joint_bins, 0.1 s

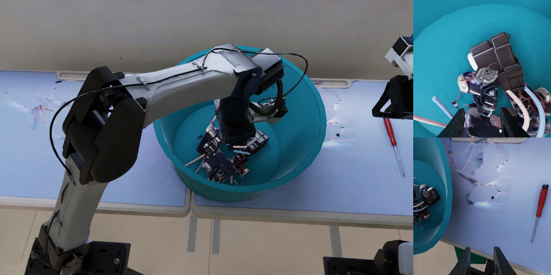R joints -7 84 78 -74 -18 -13, 286 -292 179, 19 30 -94, 17 -95 -26, 28. L joints -48 126 104 -66 0 24, 291 -8 48, 2 -2 -100, -95 -31 -1, 43. Camera -72 7 719, 47 6 -88, 7 -100 -3

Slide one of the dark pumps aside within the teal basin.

128 128 128 128 128 128 80 128 129 127 129 128 128 117
